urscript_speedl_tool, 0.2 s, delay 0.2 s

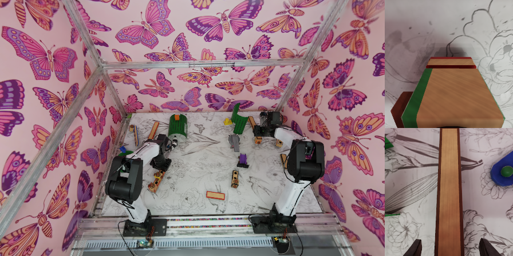R 415 814 619, -1 80 60, 100 0 1, 57. L -178 864 385, 0 100 -3, 94 -1 -33, 31. Camera 888, -1 78 62, 100 1 0

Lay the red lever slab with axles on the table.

speedl(in_tool([0.000, 0.000, 0.000, 0.00, 0.00, 0.00]), a=5) # right
rq_move(100) # right
speedl(in_tool([-0.004, 0.000, 0.005, 0.00, -0.01, -0.01]), a=5) # left
rq_move(255) # left
